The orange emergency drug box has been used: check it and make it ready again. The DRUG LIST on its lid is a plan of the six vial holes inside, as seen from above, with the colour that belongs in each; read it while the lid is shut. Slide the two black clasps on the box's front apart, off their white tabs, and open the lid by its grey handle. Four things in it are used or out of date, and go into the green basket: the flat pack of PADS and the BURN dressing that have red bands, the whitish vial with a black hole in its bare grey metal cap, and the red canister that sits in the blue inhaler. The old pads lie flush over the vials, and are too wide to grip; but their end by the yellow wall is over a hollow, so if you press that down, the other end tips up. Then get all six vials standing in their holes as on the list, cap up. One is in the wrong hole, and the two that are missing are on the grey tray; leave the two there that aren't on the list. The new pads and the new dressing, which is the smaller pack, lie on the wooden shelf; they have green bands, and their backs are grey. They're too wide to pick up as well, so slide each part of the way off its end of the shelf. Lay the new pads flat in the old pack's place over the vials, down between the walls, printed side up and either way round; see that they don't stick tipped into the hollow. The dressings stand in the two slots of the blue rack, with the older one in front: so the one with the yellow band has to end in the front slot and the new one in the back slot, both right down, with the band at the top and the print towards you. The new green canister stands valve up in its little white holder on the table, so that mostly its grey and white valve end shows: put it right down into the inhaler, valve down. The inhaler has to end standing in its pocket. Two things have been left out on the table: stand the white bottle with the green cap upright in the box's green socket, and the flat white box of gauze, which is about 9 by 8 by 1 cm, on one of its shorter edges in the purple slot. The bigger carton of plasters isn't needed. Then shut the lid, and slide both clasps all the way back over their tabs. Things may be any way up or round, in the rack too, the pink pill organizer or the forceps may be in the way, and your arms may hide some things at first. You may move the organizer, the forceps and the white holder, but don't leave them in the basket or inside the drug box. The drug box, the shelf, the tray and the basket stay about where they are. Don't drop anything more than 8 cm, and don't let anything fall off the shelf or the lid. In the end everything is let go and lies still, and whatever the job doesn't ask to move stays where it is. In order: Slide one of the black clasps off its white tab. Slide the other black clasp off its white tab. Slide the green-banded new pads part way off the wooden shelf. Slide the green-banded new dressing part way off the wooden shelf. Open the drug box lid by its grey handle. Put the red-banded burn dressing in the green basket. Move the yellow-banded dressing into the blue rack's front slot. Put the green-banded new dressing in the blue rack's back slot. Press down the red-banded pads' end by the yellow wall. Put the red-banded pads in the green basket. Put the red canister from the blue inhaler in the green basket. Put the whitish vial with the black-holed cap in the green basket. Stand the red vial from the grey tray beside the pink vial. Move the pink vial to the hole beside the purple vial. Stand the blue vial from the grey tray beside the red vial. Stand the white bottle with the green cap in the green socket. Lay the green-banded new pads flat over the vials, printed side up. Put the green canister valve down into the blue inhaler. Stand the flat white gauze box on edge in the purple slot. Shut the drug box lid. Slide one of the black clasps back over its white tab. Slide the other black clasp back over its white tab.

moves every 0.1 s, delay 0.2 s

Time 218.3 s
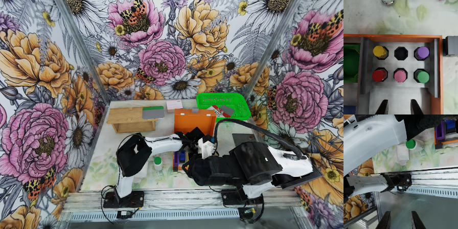C550 R510627295443575534577563489025 L542702341551586503499504400027

R484480476492497509500 L504501501
R480473470491496512500 L504501501
R486482477493497508500 L504501501
R482487477493497507500 L504501501
